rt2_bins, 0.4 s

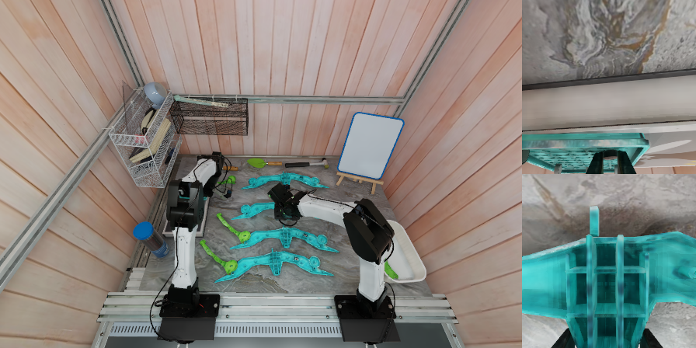R 351 -45 53, 41 1 -91, 0 -100 -1, 43. L 445 334 62, 4 43 -90, -99 10 1, 10. Camera -128 67 886, 65 -1 -76, 0 -100 1

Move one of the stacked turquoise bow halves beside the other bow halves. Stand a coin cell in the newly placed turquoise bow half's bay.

0 128 128 128 128 128 129 255 128 128 128 128 128 128 239
